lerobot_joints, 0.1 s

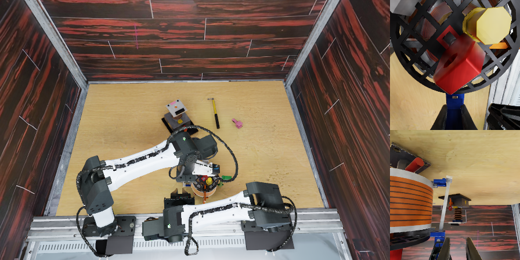R joints 96 107 80 -69 49 -82, 96 27 138, 76 0 -65, -1 100 0, 18. L joints -64 104 94 -79 0 30, 151 2 154, 0 0 -100, -100 6 0, 17. Camera -108 -8 936, 50 -3 -86, -3 -100 1
{"right_j1.pos": 95.8, "right_j2.pos": 106.6, "right_j3.pos": 80.1, "right_j4.pos": -69.3, "right_j5.pos": 49.3, "right_j6.pos": -81.9, "right_grip.pos": 19, "left_j1.pos": -63.9, "left_j2.pos": 104.1, "left_j3.pos": 93.7, "left_j4.pos": -78.9, "left_j5.pos": -0.3, "left_j6.pos": 29.7, "left_grip.pos": 18}

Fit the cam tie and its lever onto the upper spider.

{"right_j1.pos": 95.8, "right_j2.pos": 106.6, "right_j3.pos": 80.1, "right_j4.pos": -69.3, "right_j5.pos": 49.3, "right_j6.pos": -81.9, "right_grip.pos": 19, "left_j1.pos": -64.3, "left_j2.pos": 104.8, "left_j3.pos": 95.0, "left_j4.pos": -79.4, "left_j5.pos": -0.6, "left_j6.pos": 29.2, "left_grip.pos": 0}
